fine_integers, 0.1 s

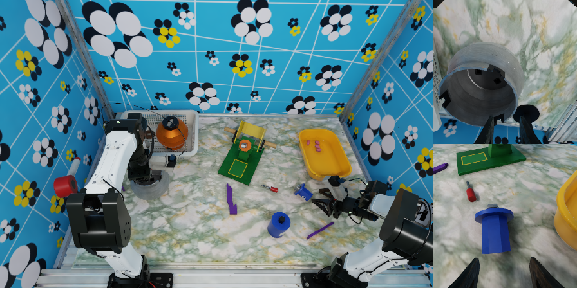R 290 -322 40, 56 64 -53, 72 -69 -6, 57. L 297 312 164, 1 1 -100, -98 -18 -1, 31. Camera -126 86 876, 62 -2 -78, -1 -100 2
29007,-32211,4002,-22434,-9126,-12074,5724,29702,31212,16388,-23980,20051,-60,3057

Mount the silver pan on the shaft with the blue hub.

28684,-30808,5765,-21004,-10212,-13004,5644,28481,31112,16533,-24068,20293,359,3016
